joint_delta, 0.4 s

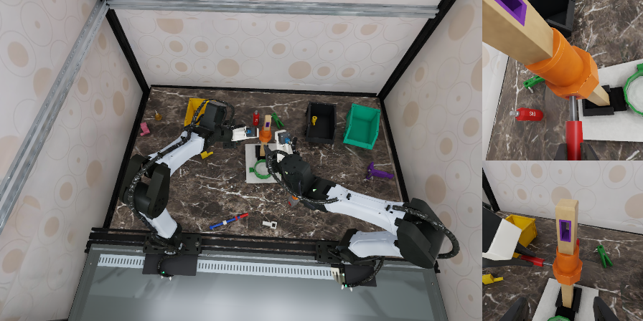R joints 56 75 41 14 33 12, 299 -33 228, 90 35 -28, 35 -94 -4, 52. L joints -24 95 65 -15 30 64, 374 60 169, 37 -70 -61, -88 -6 -47, 13. Camera -156 48 978, 46 3 -89, 5 -100 0

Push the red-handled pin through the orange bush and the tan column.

R500500500500500500501 L479510508517489481494
